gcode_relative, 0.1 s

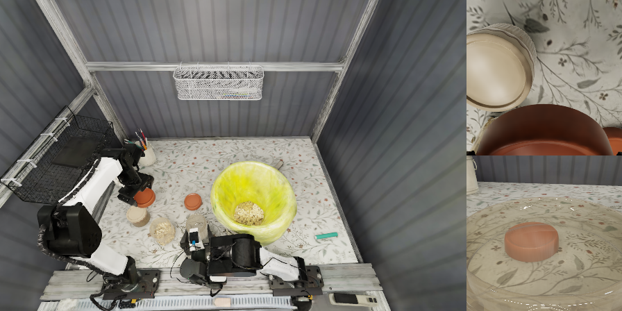R 177 72 48, 99 13 -6, 13 -99 1, 84. L 283 297 153, -1 0 -100, 91 -42 -1, 84. Camera -130 -71 883, 65 -1 -76, -2 -100 0

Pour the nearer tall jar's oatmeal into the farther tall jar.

T1 G91 G1 X0.0 Y0.0 Z0.0 A0.0 B0.0 C0.0 S70.7
T2 G91 G1 X0.0 Y0.0 Z0.0 A0.0 B0.0 C0.0 S70.4
